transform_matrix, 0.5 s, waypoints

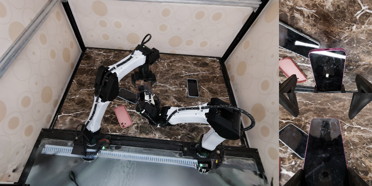R 229 16 92, 80 21 -57, 27 -96 1, 71. L 325 46 131, -7 -2 -100, 20 -98 1, 94. Camera -194 33 858, 53 4 -84, 9 -100 2
right matrix: 0.544 0.266 0.795 0.229 0.160 -0.964 0.213 0.016 0.823 0.012 -0.567 0.092; gripper: 0.071
left matrix: 0.977 0.200 -0.074 0.325 0.199 -0.980 -0.022 0.046 -0.077 0.007 -0.997 0.131; gripper: 0.094

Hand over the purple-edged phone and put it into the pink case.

right gripper: 0.056
left matrix: 0.957 0.270 -0.102 0.303 0.270 -0.963 -0.013 0.040 -0.102 -0.015 -0.995 0.121; gripper: 0.095
